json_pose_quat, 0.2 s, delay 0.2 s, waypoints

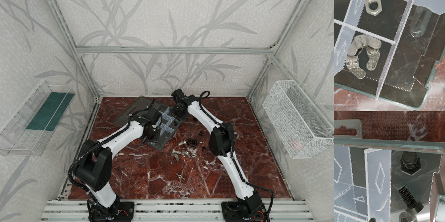R 501 -1 68, 30 23 -93, -50 -79 -36, 21. L 329 130 105, 28 -12 -95, -20 -98 6, 41. Camera -117 51 886, 63 0 -77, 0 -100 0
{"right": {"position": [0.501, -0.001, 0.068], "rotation": [0.157, -0.939, 0.284, -0.113], "gripper": 0.021}, "left": {"position": [0.329, 0.130, 0.105], "rotation": [0.046, 0.984, -0.093, 0.147], "gripper": 0.041}}

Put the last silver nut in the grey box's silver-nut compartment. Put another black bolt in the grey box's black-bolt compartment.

{"right": {"position": [0.491, -0.051, 0.118], "rotation": [0.145, -0.977, 0.055, -0.147], "gripper": 0.045}, "left": {"position": [0.309, 0.050, 0.115], "rotation": [0.031, 0.947, -0.302, 0.110]}}
